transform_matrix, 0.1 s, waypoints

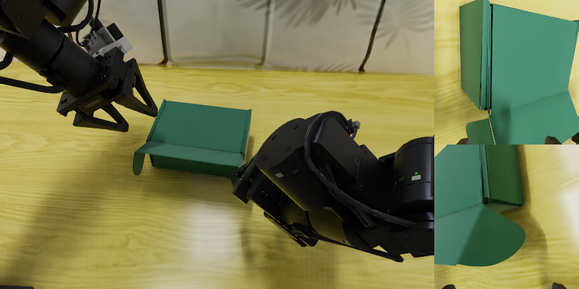R 155 -62 88, 60 42 -68, -19 -75 -64, 69. L 254 117 119, 10 -58 -81, -3 -81 58, 55. Camera -148 -21 514, 67 3 -75, 5 -100 0
right matrix: 0.773 -0.195 0.604 0.155 -0.517 -0.745 0.421 -0.062 0.369 -0.638 -0.677 0.088; gripper: 0.069
left matrix: 0.994 -0.029 0.104 0.254 0.036 -0.814 -0.580 0.117 0.101 0.581 -0.808 0.119; gripper: 0.055

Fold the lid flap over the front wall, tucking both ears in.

right matrix: 0.843 -0.139 0.519 0.156 -0.424 -0.766 0.483 -0.052 0.331 -0.627 -0.705 0.104; gripper: 0.068
left matrix: 0.980 -0.078 0.185 0.238 0.045 -0.816 -0.577 0.120 0.196 0.574 -0.795 0.113; gripper: 0.062
